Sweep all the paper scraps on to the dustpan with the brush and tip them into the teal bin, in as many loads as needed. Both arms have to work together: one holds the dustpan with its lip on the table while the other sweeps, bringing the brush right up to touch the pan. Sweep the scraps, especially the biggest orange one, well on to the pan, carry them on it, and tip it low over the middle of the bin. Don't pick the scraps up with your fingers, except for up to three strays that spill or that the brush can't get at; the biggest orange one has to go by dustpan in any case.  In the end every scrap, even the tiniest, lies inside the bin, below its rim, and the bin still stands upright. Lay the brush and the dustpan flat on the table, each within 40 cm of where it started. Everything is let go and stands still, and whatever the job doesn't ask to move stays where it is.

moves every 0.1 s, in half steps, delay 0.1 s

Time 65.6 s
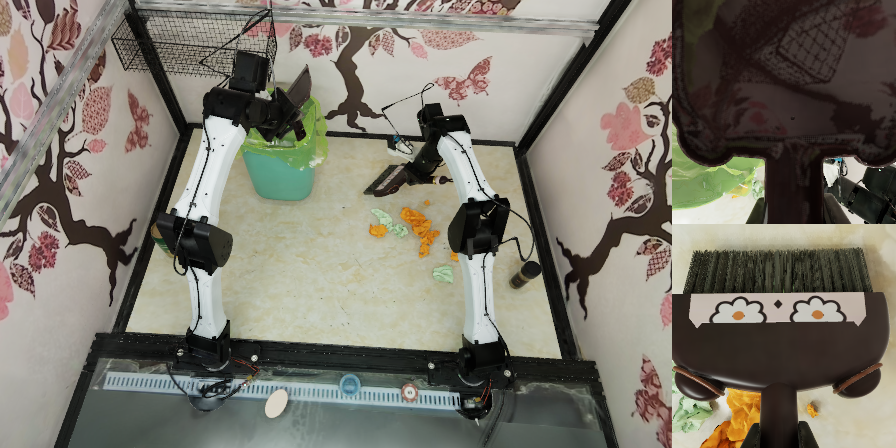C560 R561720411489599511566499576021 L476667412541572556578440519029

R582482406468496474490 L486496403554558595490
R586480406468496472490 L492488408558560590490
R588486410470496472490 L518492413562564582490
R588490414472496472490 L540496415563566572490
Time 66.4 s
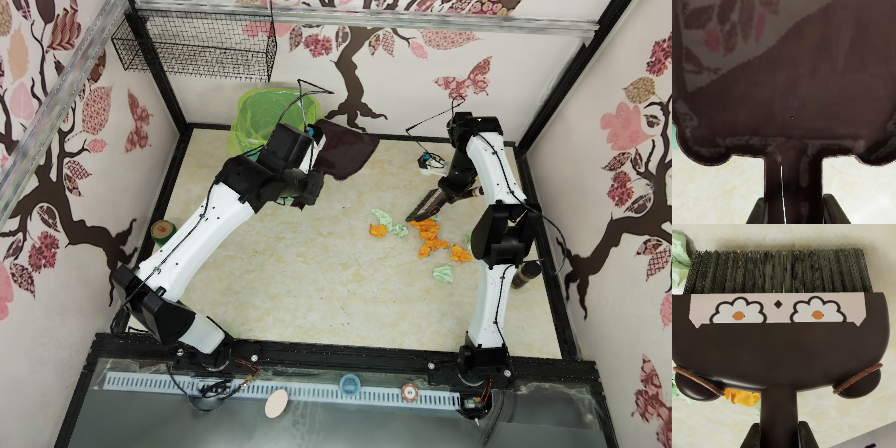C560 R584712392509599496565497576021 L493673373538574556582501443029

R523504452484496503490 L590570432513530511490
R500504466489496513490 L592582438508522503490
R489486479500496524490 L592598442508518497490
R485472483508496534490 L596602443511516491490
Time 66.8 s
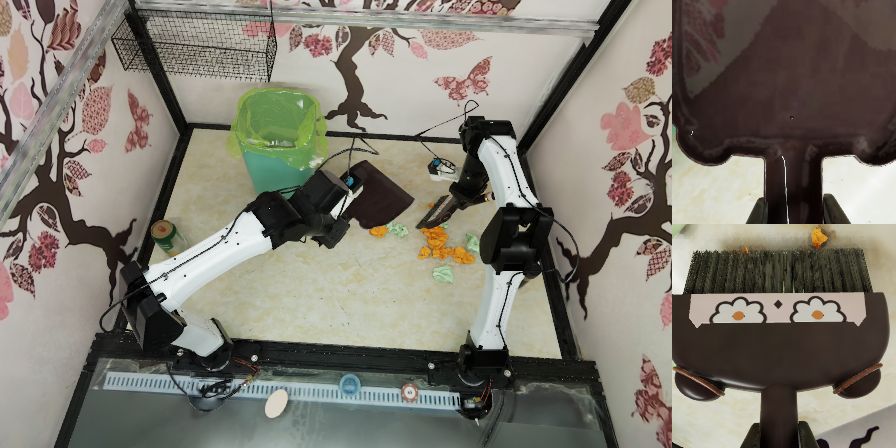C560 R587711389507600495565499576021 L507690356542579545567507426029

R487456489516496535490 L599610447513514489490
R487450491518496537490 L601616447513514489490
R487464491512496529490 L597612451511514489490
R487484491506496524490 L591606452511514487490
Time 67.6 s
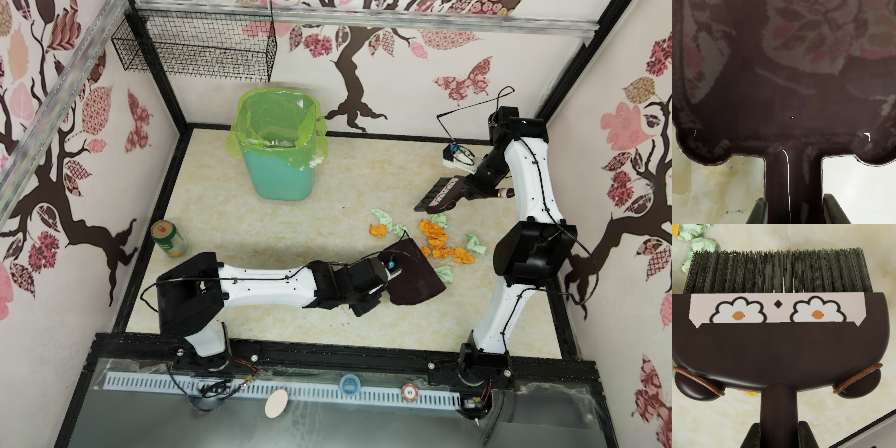C560 R588699389492599512565496575021 L528727332550581531545506411029

R500524504492500503490 L513510481492504497490
R498526502492500503490 L509508489
R498526502492500503490 L506506498
R498526502492500503490 L504506502
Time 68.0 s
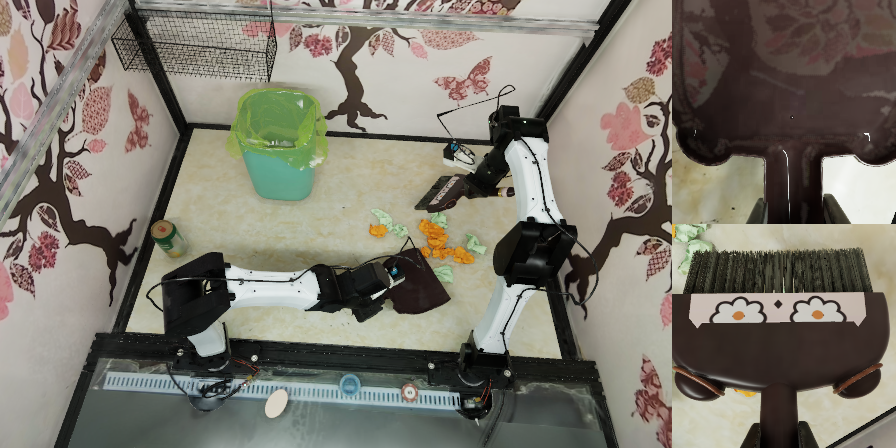C560 R588699390492599513565495575021 L529728330551582526542502409029

R498526500490500503490 L504506504
R498522498492500503490 L502506506
R498514498494500502490 L502506506
R498502496 L502504506
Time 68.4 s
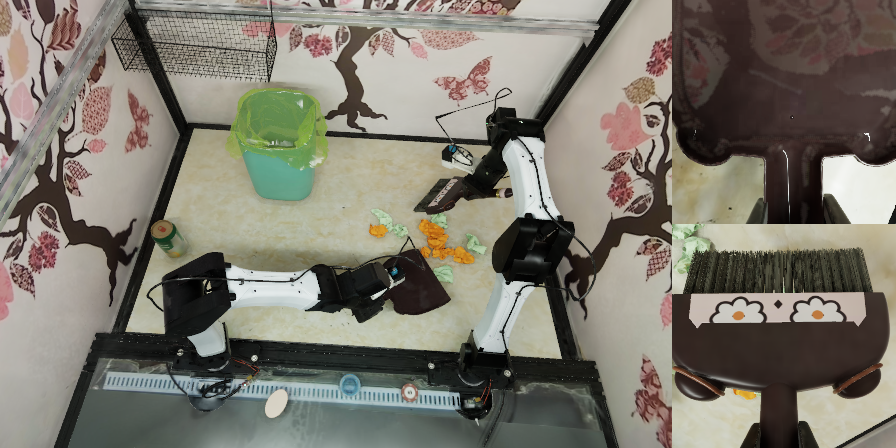C560 R588702390491599510565498576021 L529728330551582526543502410029

R498500496 L502502504
R498500496 L502500504
R498500496
R498500496
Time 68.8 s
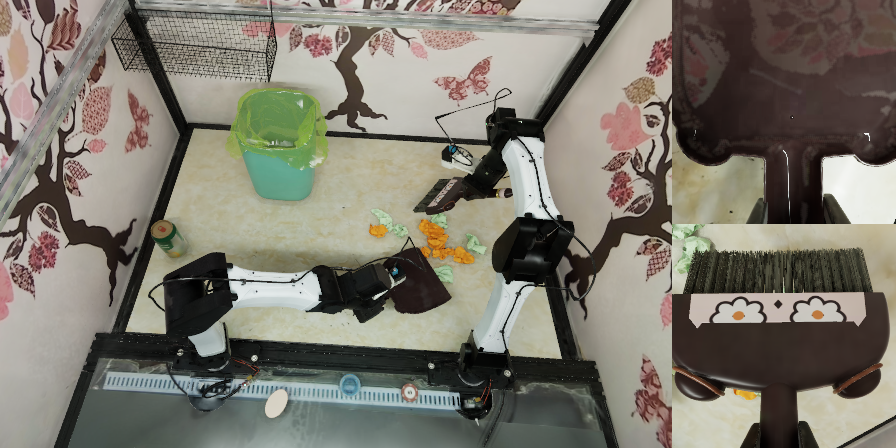C560 R588702390491599510565499576021 L530728331551581528544503410029

L498504500
L498504500
hold
hold
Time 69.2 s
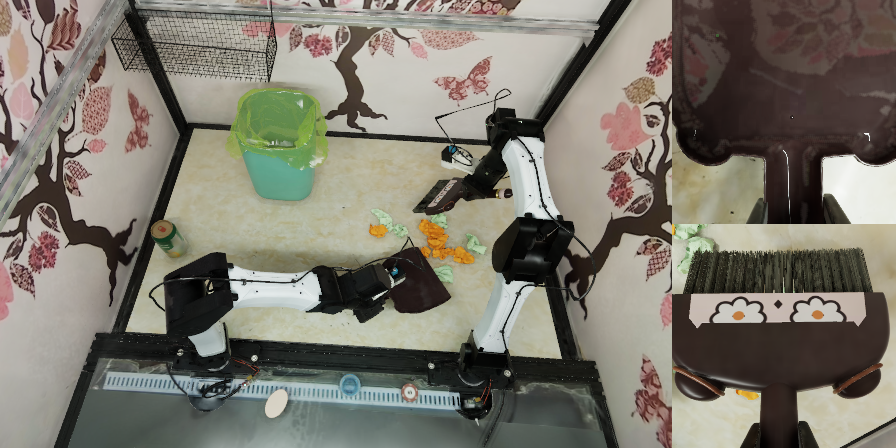C560 R587702390491599509565499576021 L529728331551581528544503410029

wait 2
R512498493500492500490 L494494504500512498490
R523496484500486500490 L489486511500522496490
R552496468498478500490 L476484530500530494490
R573494453496470498490 L467476550501534490490
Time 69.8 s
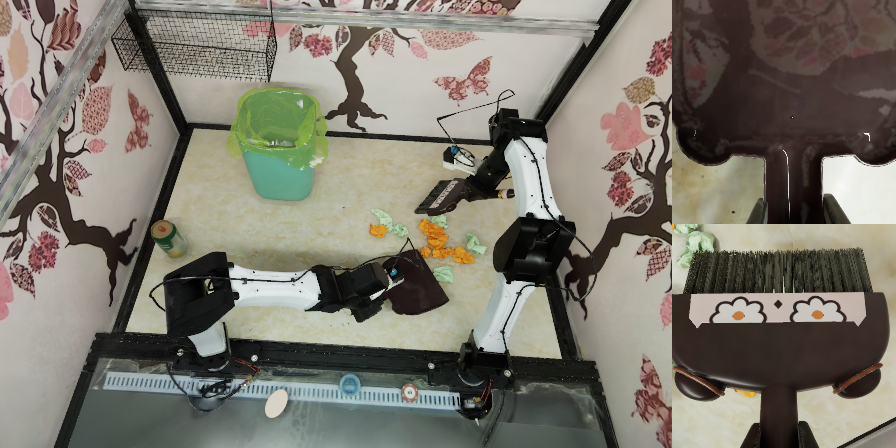C560 R591703389490599508563500578021 L527731333551583524539502408029

R591478450495458482490 L468490554501530492490
R597460453498446468490 L473510548500526496490
R570448463497428450490 L488538525498520500490
R546438473494416438490 L499562510496512504490
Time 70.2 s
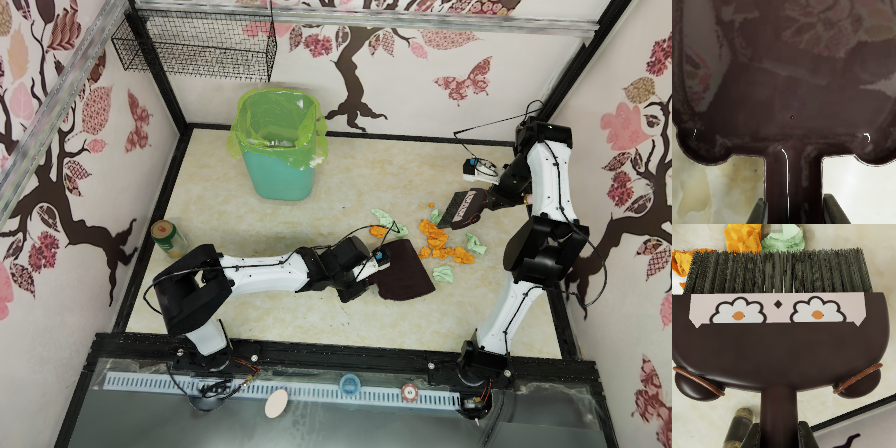C560 R605702383497600502547499588021 L521732343553582521533502406029

R529440482491414430490 L500568496494508506490
R525442488491414426490 L499556492494506506490
R534440492493422420490 L504526494498506500490
R544438495496430416490 L502516494498506502490
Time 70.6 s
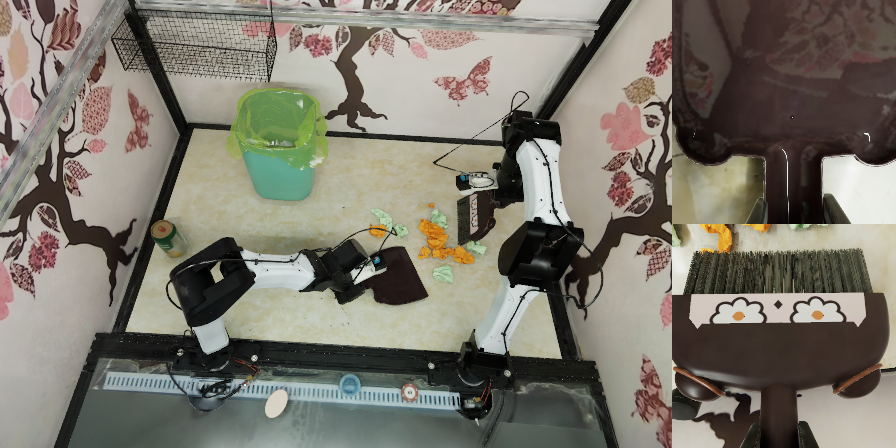C560 R605697382529596503500497600021 L521742343550584518532502405029

R554438496504446412490 L500508494500502502490
R558438496512460409490 L502502496502500504490
R560444492517476419490
R558448492519488429490
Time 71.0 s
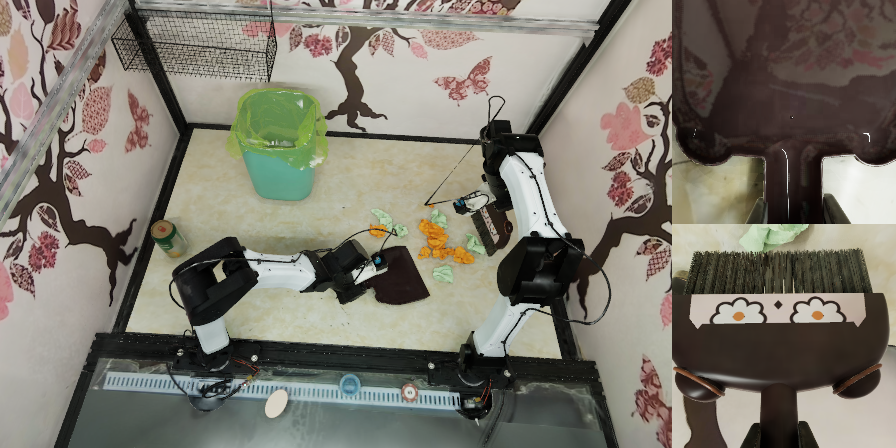C560 R608695378557581512478501598021 L521742343551584519532503405029

R542470493515494457490 L496502498
R523492490509496479490 L496502498
R512490495507498487490 L496502498
R510484499507498489490 L496502498
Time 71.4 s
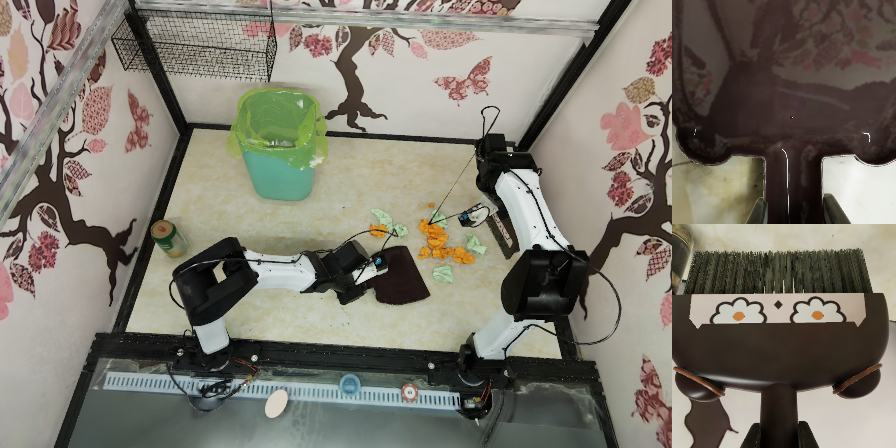C560 R610696376563577515476501597021 L521742343551584520532503405029

R510476501509498489490 L496502498
R510474499507498489490 L498502498
R510474497507500489490 L496502498
R508474497507500489490 L496502498
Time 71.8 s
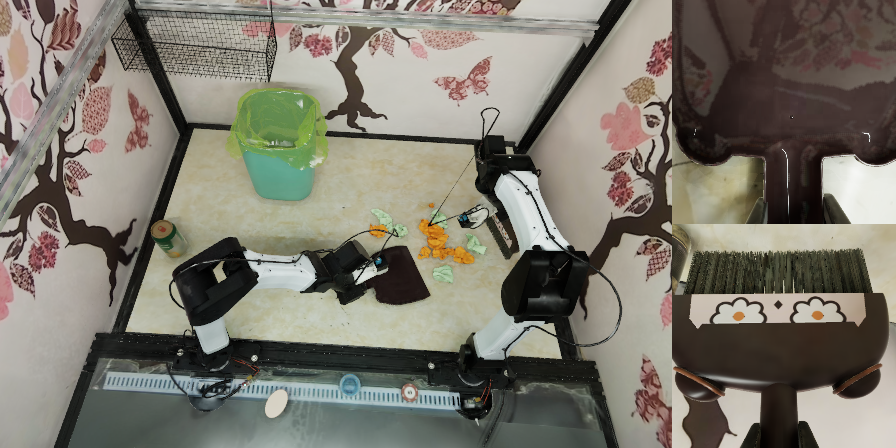C560 R610696376563576516475500597021 L521742343550584519532503405029

R510478497505500490490 L496504498
R510484499503500490490 L496504498
R508492499501500492490 L496504498
R504498500 L496504498
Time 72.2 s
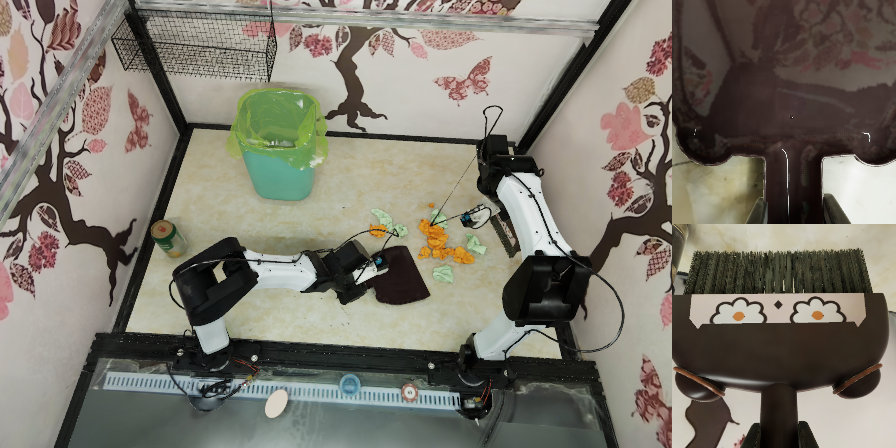C560 R612694376566573517475499597021 L521742343550584519532503405029

L498504498
L498504498
L498504498
L498504498
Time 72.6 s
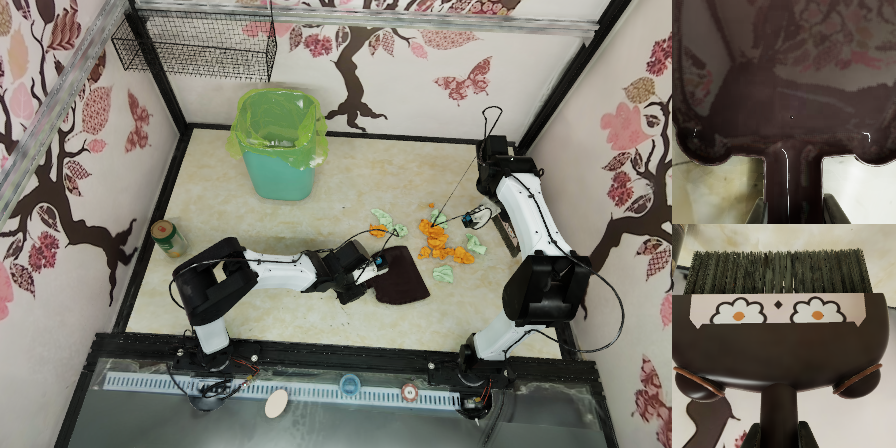C560 R612694376567573517476499597021 L521742343550584519532503405029

L498504498
L498504498
L498504498
L498504498
L498504498
L498504498
hold
L498502498
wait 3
R499510508504496504490 L514484505499500490490
R497522518508494503490 L531468514501500480490
R497552518508488505490 L512486505497500490490
R497576520509486507490 L496504498498500500490
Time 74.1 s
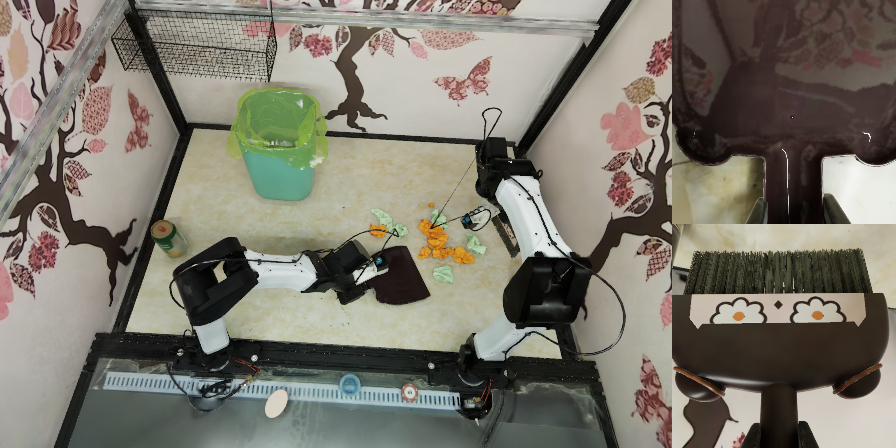C560 R611698376566572520472498596021 L521742343550584519532502405029

R497588508505486510490 L498504496
R496584504501488512490 L498504498
R480556497498494524490 L496502500
R461532491492500537490 L496502500
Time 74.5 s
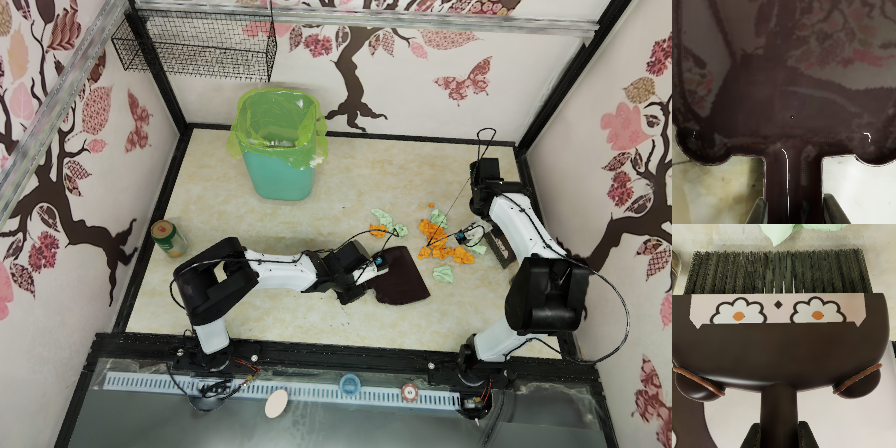C560 R610710373562576521468500595021 L521742343550585519532502405029

R427520481485502551490 L496502500
R400524469474502564490
R387524459472504564490
R379526454472506560490
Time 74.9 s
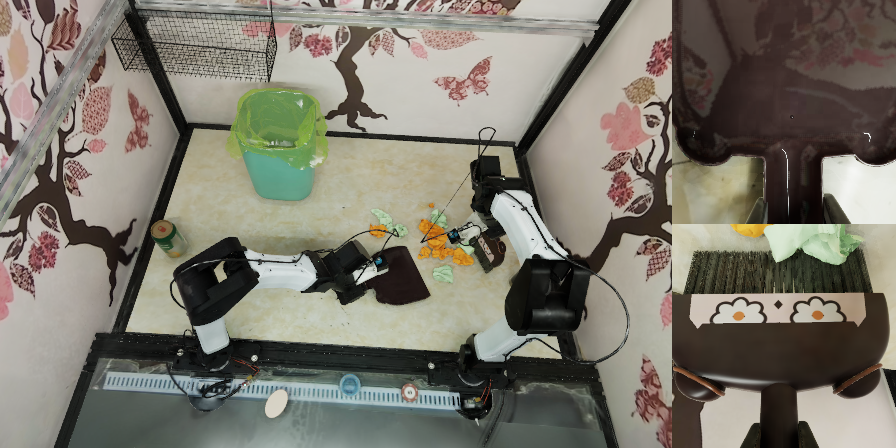C560 R601710372543588518467497594021 L521742343550585519532502405029

R380522446473506552490
R384514448479508545490
R390508449481508541490
R395500453485508539490
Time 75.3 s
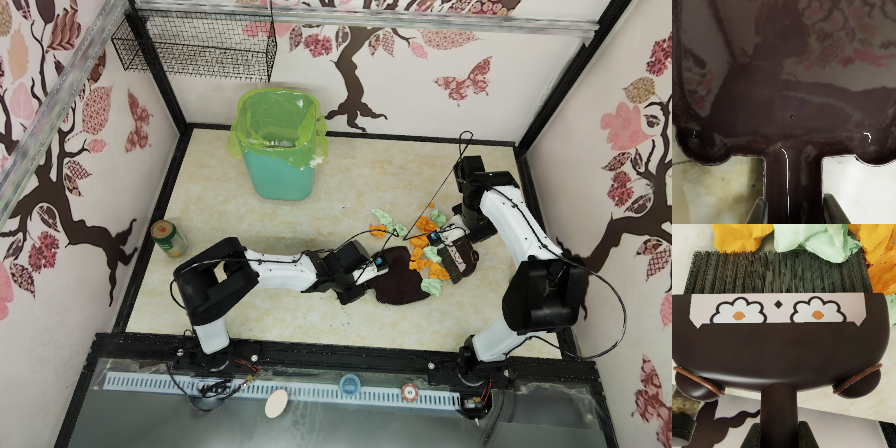C560 R582713365523597509467499594021 L521742343550585519532502405029

R399496455485508539490
R401494458487508539490
R413504460482508537490
R423516457480506535490
